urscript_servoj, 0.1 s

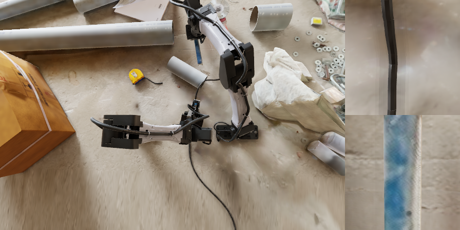R joints 24 133 116 -55 8 15, 488 -52 71, 33 1 -94, 13 -99 3, 24. L joints -92 95 44 -28 -38 -74, 94 -41 35, 62 -19 -76, -25 -97 4, 41. Camera -10 -12 849, 12 10 -99, 1 -100 -10
servoj([0.4251, 2.3264, 2.0227, -0.9638, 0.1365, 0.2697]) # right
rq_move(188) # right
servoj([-1.6053, 1.6568, 0.7762, -0.4859, -0.6653, -1.2854]) # left
rq_move(140) # left

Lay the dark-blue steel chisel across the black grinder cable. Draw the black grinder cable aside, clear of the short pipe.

servoj([0.4251, 2.3368, 2.0275, -0.9704, 0.1356, 0.2656]) # right
rq_move(255) # right
servoj([-1.5640, 1.7068, 0.7568, -0.4359, -0.6550, -1.2469]) # left
rq_move(139) # left
